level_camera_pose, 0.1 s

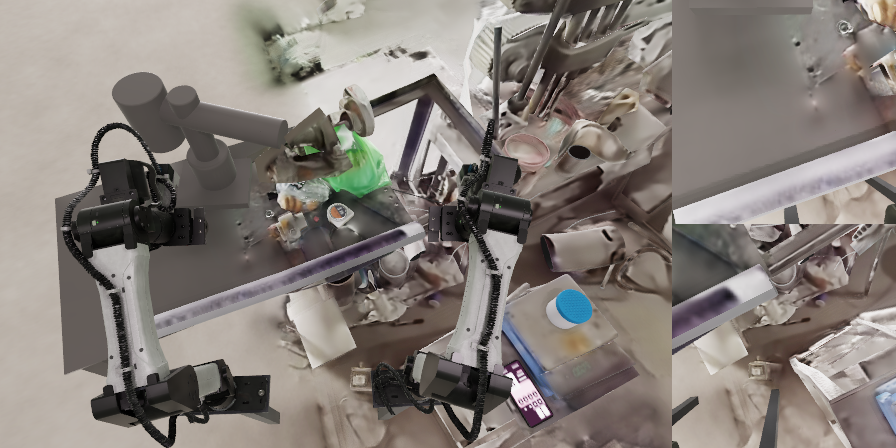R 245 690 391, 3 91 42, 100 -1 -6, 94. L -314 665 380, 0 88 48, 100 -2 3, 94. Camera 967, -1 86 50, 100 1 0
R561673348503591542600499494094 L421666345500588548600498503094

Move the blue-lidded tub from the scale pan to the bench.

R570674344509589546598499482094
